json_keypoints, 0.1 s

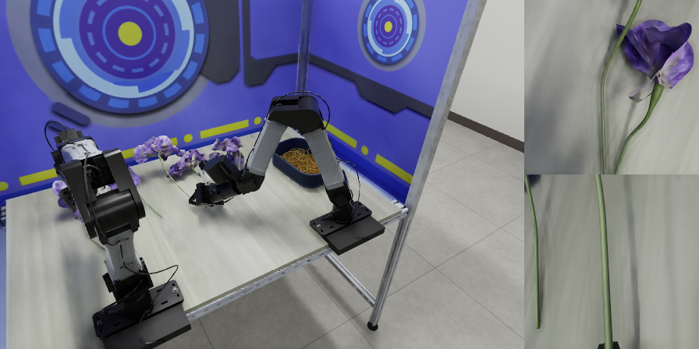R 298 59 30, 64 55 -54, 20 -80 -57, 2. L 277 352 141, 40 13 -91, 36 -93 2, 24. Camera -581 316 765, 70 -41 -58, -51 -86 0
{"right": {"points": [221.2, -6.7, 94.5, 295.8, 67.9, 36.2, 300.3, 50.5, 23.8]}, "left": {"points": [229.3, 335.5, 249.9, 285.0, 331.2, 141.4, 269.3, 372.0, 140.6]}}

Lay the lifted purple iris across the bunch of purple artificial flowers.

{"right": {"points": [219.2, -14.4, 78.3, 291.1, 58.2, 14.6, 294.9, 42.0, 3.5]}, "left": {"points": [222.2, 339.7, 242.4, 275.9, 337.0, 132.9, 259.7, 378.1, 132.9]}}
